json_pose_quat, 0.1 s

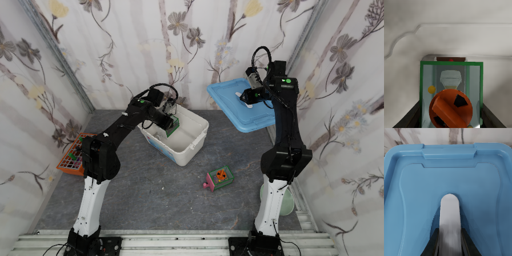R 547 -307 290, 63 33 -71, 40 -92 -7, 26. L 528 66 131, 40 -30 -87, -61 -80 -1, 66. Camera -57 -60 803, 63 -1 -77, 0 -100 1
{"right": {"position": [0.547, -0.307, 0.290], "rotation": [0.109, -0.907, -0.174, -0.366], "gripper": 0.026}, "left": {"position": [0.528, 0.066, 0.131], "rotation": [0.079, 0.915, -0.310, 0.245], "gripper": 0.066}}

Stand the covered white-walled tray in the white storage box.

{"right": {"rotation": [0.109, -0.908, -0.174, -0.366], "gripper": 0.000}, "left": {"position": [0.526, 0.069, 0.090], "rotation": [0.070, 0.922, -0.312, 0.219], "gripper": 0.049}}
